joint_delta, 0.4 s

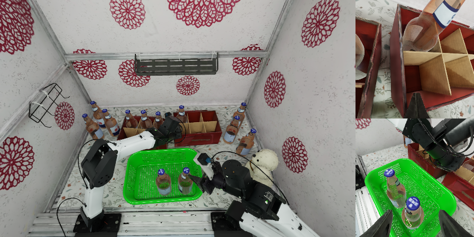R joints 47 27 41 -41 -6 -3, 135 -128 267, 54 72 -43, 81 -59 2, 63. L joints -45 118 89 -16 -13 -44, 421 -56 138, 66 -33 -67, -6 -92 38, 0. Camera -128 -63 865, 67 0 -74, -1 -100 -1

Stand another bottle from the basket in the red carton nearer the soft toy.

R511491501451511515501 L499507499474503504500
